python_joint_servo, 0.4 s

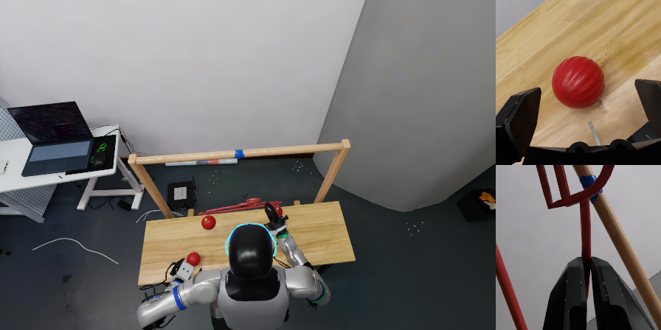R joints -6 -26 23 -27 -48 1 -16, 293 -63 288, 81 43 40, -17 -48 86, 7. L joints 37 70 -26 1 -32 -37 8, 122 255 72, 77 -26 -58, -44 -87 -21, 79. Camera -146 10 1238, 55 0 -83, -2 -100 -1
right.servo_j([-0.111, -0.459, 0.401, -0.465, -0.838, 0.013, -0.276])
right.gripper.move(0.007)
left.servo_j([0.639, 1.229, -0.451, 0.009, -0.557, -0.649, 0.134])
left.gripper.move(0.079)

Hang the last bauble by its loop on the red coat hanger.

right.servo_j([-0.116, -0.474, 0.396, -0.466, -0.833, 0.006, -0.262])
right.gripper.move(0.000)
left.servo_j([0.663, 1.296, -0.441, 0.038, -0.593, -0.626, 0.089])
left.gripper.move(0.080)
